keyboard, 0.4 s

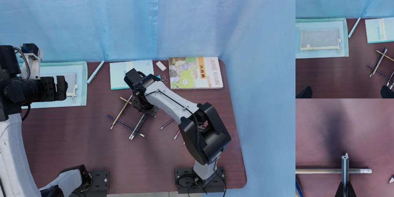R 4 822 259, -1 100 0, 87 0 -50, 6. L -289 553 248, 0 87 50, 100 -1 3, 95. Camera 867, 1 93 36, 100 -1 0

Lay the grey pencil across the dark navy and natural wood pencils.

R> f12 s1 x6
